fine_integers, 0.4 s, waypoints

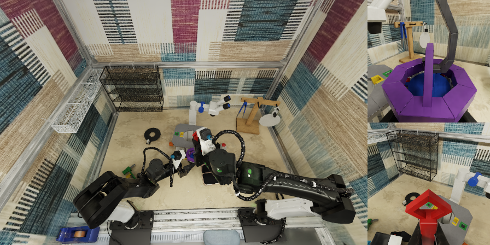R 222 3 357, 88 43 -22, 44 -90 0, 14. L 226 16 189, 42 -91 -1, -91 -42 0, 56. Camera -112 56 884, 63 -1 -77, -3 -100 -1
22172,309,35654,-21906,-5061,-17560,1382,22600,1568,18896,15265,-9749,15176,5610

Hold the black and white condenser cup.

20830,-277,35954,-21851,-4881,-17612,0,22858,1647,18853,15351,-9679,15263,4954
